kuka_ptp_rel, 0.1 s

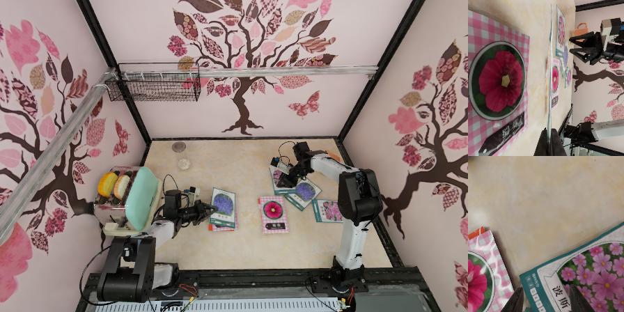R joints 10 115 84 -45 -28 -49, 404 -151 57, 11 50 -86, 90 -42 -13, 44. L joints -3 75 21 11 58 -46, 253 152 90, 35 -86 -38, 4 -39 92, 4. Camera -129 73 881, 65 -1 -76, -2 -100 -1

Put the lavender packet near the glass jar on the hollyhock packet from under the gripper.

R: PTP_REL {A1 -0.05, A2 0.07, A3 0.26, A4 -0.26, A5 0.22, A6 0.69}
R: GRIP(44.3)
L: PTP_REL {A1 -0.02, A2 0.81, A3 -0.28, A4 1.06, A5 0.01, A6 -0.08}
L: GRIP(0.5)
